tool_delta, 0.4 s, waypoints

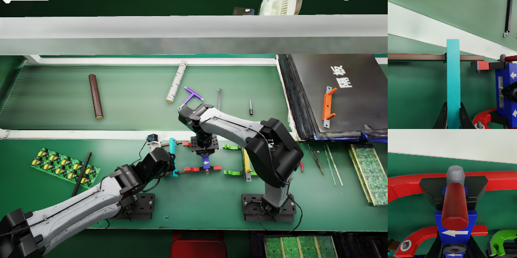R 35 725 189, 6 96 -26, 100 -4 9, 26. L -102 717 173, 36 78 51, 88 -46 8, 14. Camera 773, -1 92 38, 100 2 0

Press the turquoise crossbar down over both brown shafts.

R500502502498500500474 L493488502529498513486
